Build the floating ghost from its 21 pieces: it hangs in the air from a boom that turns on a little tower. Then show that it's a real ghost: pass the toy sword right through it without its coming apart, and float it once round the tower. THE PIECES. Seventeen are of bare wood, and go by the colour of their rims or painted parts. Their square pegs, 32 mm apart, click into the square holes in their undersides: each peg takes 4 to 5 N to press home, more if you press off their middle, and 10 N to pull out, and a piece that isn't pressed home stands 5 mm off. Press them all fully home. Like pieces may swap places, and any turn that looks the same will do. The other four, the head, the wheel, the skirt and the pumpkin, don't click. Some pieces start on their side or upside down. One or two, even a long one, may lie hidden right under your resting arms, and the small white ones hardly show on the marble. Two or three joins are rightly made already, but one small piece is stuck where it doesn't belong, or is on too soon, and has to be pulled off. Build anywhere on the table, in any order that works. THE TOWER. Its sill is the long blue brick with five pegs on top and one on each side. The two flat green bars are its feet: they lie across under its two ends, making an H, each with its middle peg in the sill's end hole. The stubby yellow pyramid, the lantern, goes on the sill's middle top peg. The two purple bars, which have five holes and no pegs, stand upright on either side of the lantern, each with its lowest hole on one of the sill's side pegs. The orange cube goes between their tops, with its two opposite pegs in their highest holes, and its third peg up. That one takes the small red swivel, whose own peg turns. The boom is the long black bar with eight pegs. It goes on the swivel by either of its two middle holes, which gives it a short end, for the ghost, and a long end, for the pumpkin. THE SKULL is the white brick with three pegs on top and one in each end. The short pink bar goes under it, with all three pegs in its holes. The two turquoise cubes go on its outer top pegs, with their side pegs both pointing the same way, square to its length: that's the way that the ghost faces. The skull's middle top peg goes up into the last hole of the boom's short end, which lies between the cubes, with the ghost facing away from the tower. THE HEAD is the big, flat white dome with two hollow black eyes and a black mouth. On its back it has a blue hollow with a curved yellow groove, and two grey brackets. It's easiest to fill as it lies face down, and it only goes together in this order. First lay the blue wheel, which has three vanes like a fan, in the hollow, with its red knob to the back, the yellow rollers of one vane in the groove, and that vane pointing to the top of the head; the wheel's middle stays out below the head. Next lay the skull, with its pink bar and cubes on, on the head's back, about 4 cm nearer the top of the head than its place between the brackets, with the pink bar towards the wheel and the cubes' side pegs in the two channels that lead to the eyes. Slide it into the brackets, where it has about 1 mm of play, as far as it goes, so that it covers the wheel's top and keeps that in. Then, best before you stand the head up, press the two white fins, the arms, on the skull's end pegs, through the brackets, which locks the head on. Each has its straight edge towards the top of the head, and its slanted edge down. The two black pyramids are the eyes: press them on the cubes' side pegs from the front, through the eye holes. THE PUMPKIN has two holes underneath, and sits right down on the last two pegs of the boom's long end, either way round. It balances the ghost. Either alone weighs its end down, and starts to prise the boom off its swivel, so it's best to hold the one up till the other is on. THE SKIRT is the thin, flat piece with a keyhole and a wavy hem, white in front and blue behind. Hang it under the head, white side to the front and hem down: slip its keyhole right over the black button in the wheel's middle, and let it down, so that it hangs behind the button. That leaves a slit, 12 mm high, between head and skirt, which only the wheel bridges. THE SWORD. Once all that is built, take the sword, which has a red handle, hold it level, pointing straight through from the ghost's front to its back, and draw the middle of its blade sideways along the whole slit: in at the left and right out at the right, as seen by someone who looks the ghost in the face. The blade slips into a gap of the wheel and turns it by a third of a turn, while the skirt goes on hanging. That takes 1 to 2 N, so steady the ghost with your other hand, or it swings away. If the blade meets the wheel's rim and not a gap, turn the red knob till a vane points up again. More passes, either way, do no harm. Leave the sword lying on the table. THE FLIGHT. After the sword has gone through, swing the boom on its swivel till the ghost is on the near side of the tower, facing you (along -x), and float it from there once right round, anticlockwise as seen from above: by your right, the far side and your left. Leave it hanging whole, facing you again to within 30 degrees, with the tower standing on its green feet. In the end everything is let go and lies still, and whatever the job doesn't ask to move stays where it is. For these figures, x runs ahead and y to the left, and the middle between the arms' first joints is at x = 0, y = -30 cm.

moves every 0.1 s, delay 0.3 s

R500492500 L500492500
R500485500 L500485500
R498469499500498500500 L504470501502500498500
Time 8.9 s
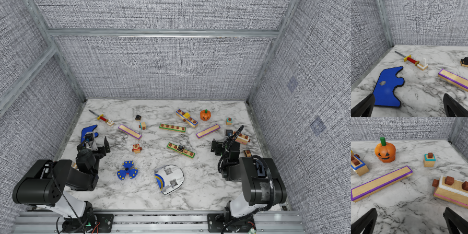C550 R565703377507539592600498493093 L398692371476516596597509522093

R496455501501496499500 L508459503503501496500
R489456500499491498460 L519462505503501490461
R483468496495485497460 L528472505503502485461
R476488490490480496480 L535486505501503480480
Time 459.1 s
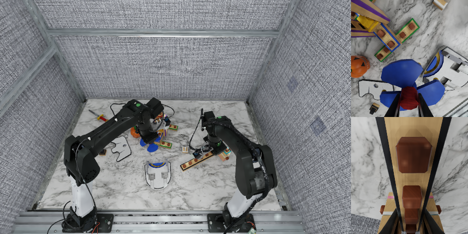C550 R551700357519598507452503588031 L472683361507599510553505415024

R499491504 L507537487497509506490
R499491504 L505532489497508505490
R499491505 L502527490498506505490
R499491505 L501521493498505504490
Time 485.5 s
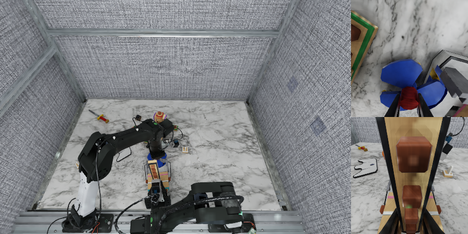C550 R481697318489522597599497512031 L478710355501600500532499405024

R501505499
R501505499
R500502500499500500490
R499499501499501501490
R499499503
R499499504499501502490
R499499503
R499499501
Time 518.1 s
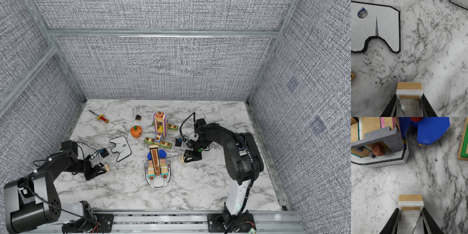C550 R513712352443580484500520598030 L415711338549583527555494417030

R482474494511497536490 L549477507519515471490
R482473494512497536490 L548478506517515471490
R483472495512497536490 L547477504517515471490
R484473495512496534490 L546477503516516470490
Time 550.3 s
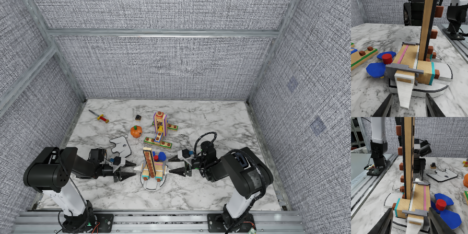C550 R494692334401510492492499600048 L453707336597520511511501401044

R501502500
R500502500
R500502500
hold
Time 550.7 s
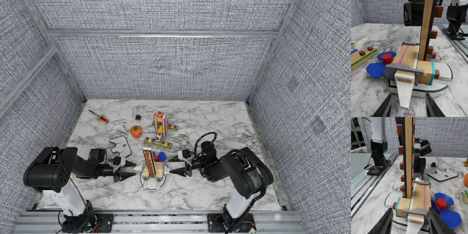C550 R494692334401511492491499600048 L453707336597520511511501401044

hold
hold
hold
hold
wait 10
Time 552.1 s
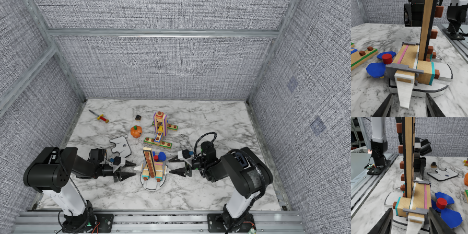C550 R494692334401511492491499600048 L453707336597520511511501401044

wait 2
R495500497500503500500
R489501494500505499500
R485500494500509499500
R482498496501510500500
R485495502502512501500
R487493505503512502500
R489493507502511502500
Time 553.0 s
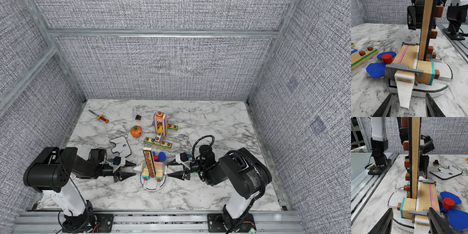C550 R491694330401513493493501600048 L453707336597520511511501401044

R492493506502509502500
R492493506502509502500
R492494504502509503500
R491494503502509503500
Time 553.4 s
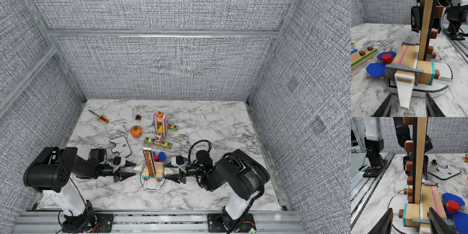C550 R488694328401513500500501600048 L453707336597520511511501401044

R493493504502507503500
R496491507502506503500
R498490507503505503500
R498491506502504503500
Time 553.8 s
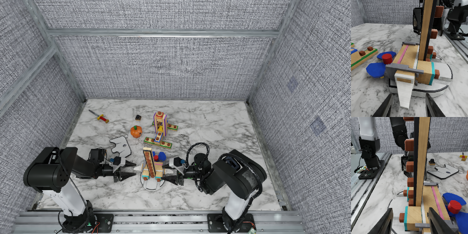C550 R485695327401514504505501600048 L453707336597520511511501401044

R498491505502503503500
R498491504503503503500
R498492504503503503500
R498492504503503503500
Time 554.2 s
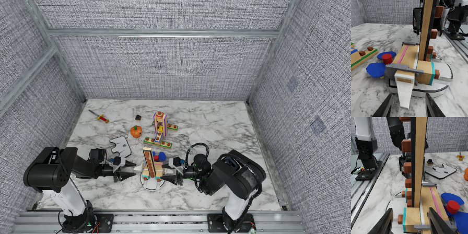C550 R485695328401513507507502600048 L453707336597520511511501401044

R498493503502502503500
R498493503502502502500
R498492503502502502500
R498492503502502502500
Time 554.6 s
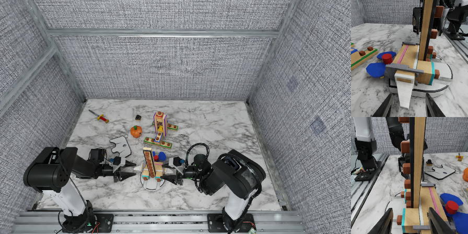C550 R485695328401513507507501600048 L453707336597520511511501401044

R498492503502502502500
R498492503502502502500
R498492503502502502500
R498492503502502502500
R498492502502502502500
R499492502502502502500
R499493502502501502500
R500495502
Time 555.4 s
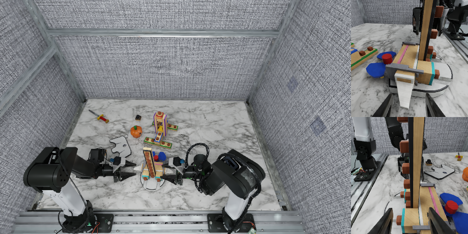C550 R485695329401513508508501600048 L453707336597520511511501401044

R500495501
R500495501
R500495501
R500495501
R500495501
R494496501
R488496502
R482496502
R479498505
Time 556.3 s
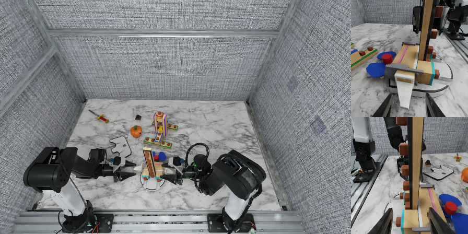C550 R485694329401513509509501600048 L453707336597520511511501401044

R480499507
R487500507
R489499507
R490499507
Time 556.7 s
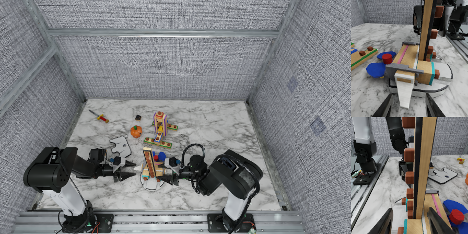C550 R480694328401512507508500600048 L453707336597520511511501401044

R488499506
R488499506
R489500505
R490500505
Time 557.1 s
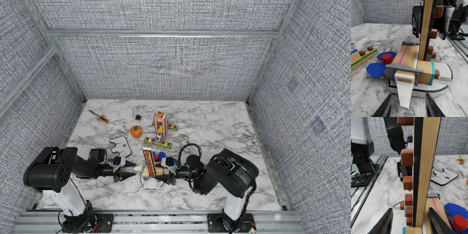C550 R477694329401512508508500600048 L453707336597520511511501401044

R491501505
R493500505
R494500504
R496499504
